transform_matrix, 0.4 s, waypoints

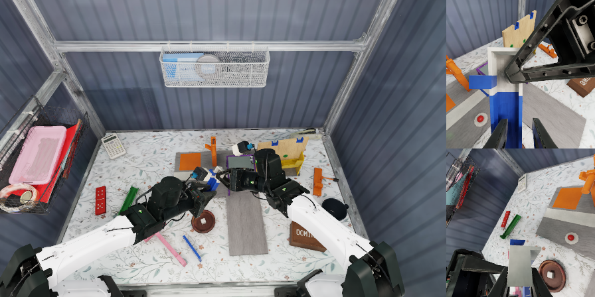R 311 -43 262, 44 80 -41, 45 -59 -67, 19. L 277 -3 228, 58 -69 -43, -76 -65 3, 25. Camera -113 -45 925, 63 0 -78, -2 -100 -1
right matrix: 0.776 0.453 0.438 0.311 -0.105 -0.593 0.799 -0.043 0.622 -0.666 -0.412 0.262; gripper: 0.019
left matrix: 0.303 -0.757 0.578 0.277 -0.308 -0.652 -0.693 -0.003 0.902 0.032 -0.431 0.228; gripper: 0.025

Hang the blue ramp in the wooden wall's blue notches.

right matrix: 0.776 0.454 0.438 0.311 -0.104 -0.592 0.799 -0.043 0.621 -0.666 -0.412 0.263; gripper: 0.000
left matrix: 0.334 -0.756 0.563 0.254 -0.333 -0.653 -0.680 0.026 0.882 0.039 -0.470 0.232
